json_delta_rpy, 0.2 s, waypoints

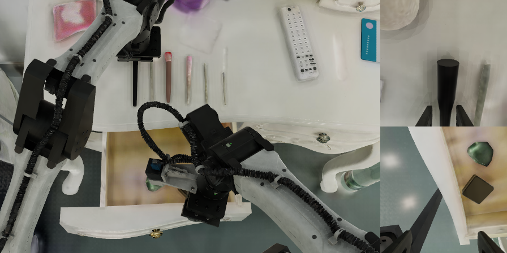R 148 -109 68, -10 15 -98, 95 -28 -14, 70. L 475 11 16, 14 1 -99, 1 -100 -1, 25. Camera -4 4 895, 34 -12 -93, -3 -99 11

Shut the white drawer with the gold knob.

{"right": {"position": {"x": -1.1, "y": 27.1, "z": -27.1}, "rotation": {"roll": -5.9, "pitch": -3.0, "yaw": 10.4}}, "left": {"position": {"x": -8.2, "y": 7.7, "z": 51.5}, "rotation": {"roll": 2.1, "pitch": 0.8, "yaw": 0.0}, "grip": 0.26}}
